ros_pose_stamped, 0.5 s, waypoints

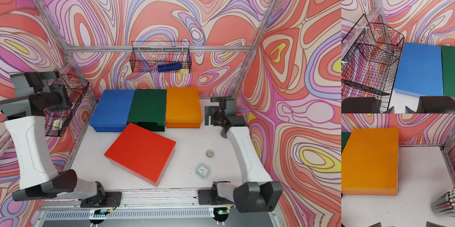R 334 -302 239, 74 0 -67, 1 -100 1, 74. L 314 399 404, 80 20 -57, 21 -98 -5, 18. Camera -123 -52 866, 64 -2 -77, -2 -100 0
right_pose: {position: {x: 0.3341, y: -0.3016, z: 0.2390}, orientation: {x: 0.913, y: 0.008, z: 0.407, w: 0.002}}
right_gripper: {position: 0.0740}
left_pose: {position: {x: 0.3143, y: 0.3991, z: 0.4036}, orientation: {x: -0.883, y: -0.082, z: -0.458, w: 0.069}}
left_gripper: {position: 0.0182}

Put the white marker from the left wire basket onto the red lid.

left_pose: {position: {x: 0.3194, y: 0.5053, z: 0.3415}, orientation: {x: -0.911, y: -0.116, z: -0.392, w: 0.054}}
left_gripper: {position: 0.0101}
